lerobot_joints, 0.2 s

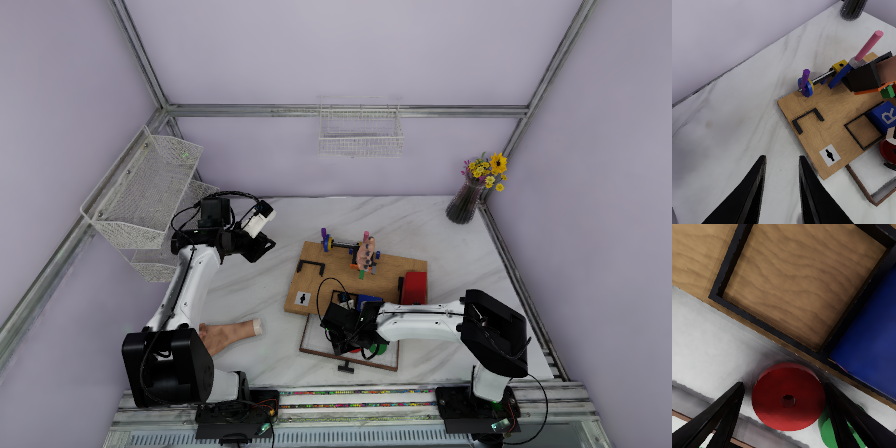R joints 68 104 62 -37 12 49, 165 10 23, 25 9 -96, 30 -95 -1, 79. L joints 5 82 71 -44 30 36, 368 245 216, 53 -47 -70, -67 -74 -1, 34. Camera -119 71 883, 63 -2 -77, -2 -100 1
{"right_j1.pos": 67.7, "right_j2.pos": 103.8, "right_j3.pos": 62.3, "right_j4.pos": -36.7, "right_j5.pos": 12.2, "right_j6.pos": 48.8, "right_grip.pos": 83, "left_j1.pos": 4.7, "left_j2.pos": 82.1, "left_j3.pos": 71.4, "left_j4.pos": -43.9, "left_j5.pos": 30.4, "left_j6.pos": 36.5, "left_grip.pos": 36}

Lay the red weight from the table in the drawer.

{"right_j1.pos": 68.6, "right_j2.pos": 100.5, "right_j3.pos": 63.2, "right_j4.pos": -41.0, "right_j5.pos": 12.7, "right_j6.pos": 48.8, "right_grip.pos": 76, "left_j1.pos": 4.7, "left_j2.pos": 82.1, "left_j3.pos": 71.4, "left_j4.pos": -43.9, "left_j5.pos": 30.4, "left_j6.pos": 36.5, "left_grip.pos": 35}
